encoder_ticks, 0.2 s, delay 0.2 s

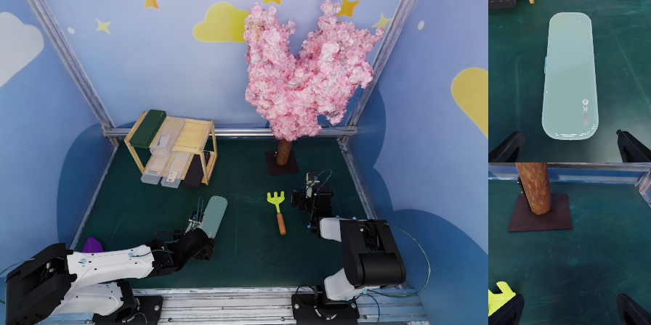R joints 1 87 26 29 3 -1, 380 -307 75, 84 -5 -54, -2 -100 5, 92. L joints -60 74 27 -10 -27 -35, 208 101 59, 65 -19 -74, -28 -96 0, 91. Camera -127 -46 885, 63 -1 -77, -1 -100 1
2054,3042,2345,2376,2083,2031,92,1371,2888,2360,1933,1739,1647,91

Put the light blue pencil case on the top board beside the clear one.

2054,3042,2345,2376,2083,2031,92,1403,2976,2339,2058,1766,1685,92
